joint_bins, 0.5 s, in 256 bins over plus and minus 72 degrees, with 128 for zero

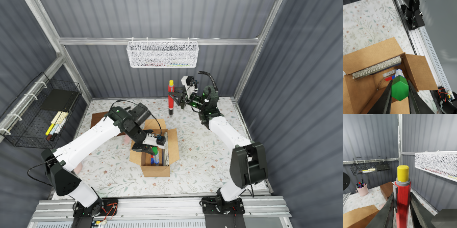R joints 15 93 72 29 -48 6, 420 -62 378, 45 89 10, 89 -45 -1, 29. L joints -44 94 95 -78 29 64, 190 22 232, -19 -49 -85, -94 34 2, 26. Camera -128 -49 877, 64 -1 -77, -2 -100 0

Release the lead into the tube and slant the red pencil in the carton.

128 128 128 128 128 128 0 127 131 116 140 127 132 0
